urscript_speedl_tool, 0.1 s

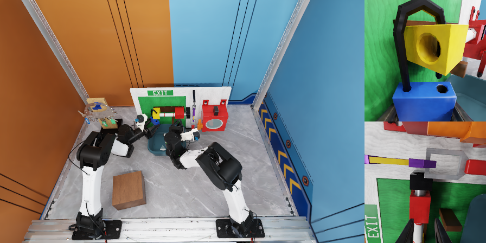R -22 709 583, 18 3 98, 7 100 -5, 28. L -168 774 636, 75 -2 66, 66 2 -75, 60. Camera 888, -1 77 64, 100 1 0

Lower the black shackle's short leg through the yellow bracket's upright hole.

speedl(in_tool([0.011, -0.041, 0.013, 0.14, -0.11, -0.46]), a=5) # right
rq_move(181) # right
speedl(in_tool([-0.002, -0.002, 0.003, 0.27, 0.00, 0.00]), a=5) # left
rq_move(103) # left
